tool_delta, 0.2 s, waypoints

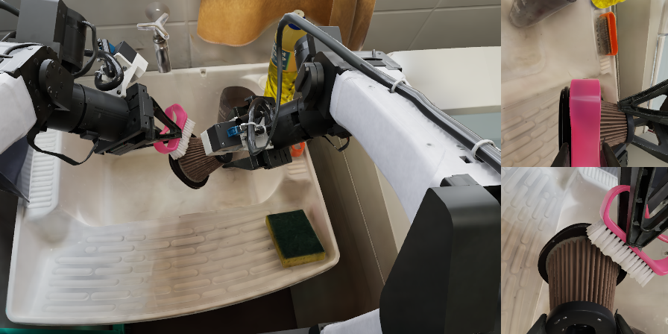R 9 468 279, -73 68 4, -32 -39 86, 46. L -77 447 285, 66 71 26, 73 -68 -1, 22. Camera 870, 9 88 47, 99 -10 0

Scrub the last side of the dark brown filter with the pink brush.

R497500500500498500455 L490518511502498500478
